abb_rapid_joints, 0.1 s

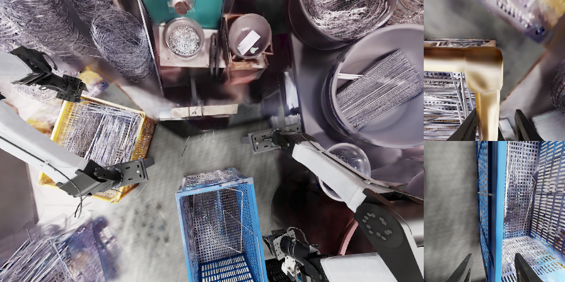R joints 171 117 69 -28 14 -9, -392 -204 -19, -18 28 -94, 6 96 27, 49. L joints 21 148 85 -25 -1 -41, 386 461 -174, 1 4 -100, 88 -48 -1, 43. Camera 55 1 554, -2 -10 -99, -22 -97 10
T_ROB_R: MoveAbsJ [170.7,117.5,68.9,-28.3,14.4,-9.2], vmax, fine, tool0;
T_ROB_R: g_MoveTo 49.3;
T_ROB_L: MoveAbsJ [20.6,148.3,84.6,-25.0,-1.5,-41.3], vmax, fine, tool0;
T_ROB_L: g_MoveTo 43.1;

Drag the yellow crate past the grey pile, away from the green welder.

T_ROB_R: g_MoveTo 49.9;
T_ROB_L: MoveAbsJ [21.2,150.3,85.2,-22.0,-1.5,-40.6], vmax, fine, tool0;
T_ROB_L: g_MoveTo 43.6;
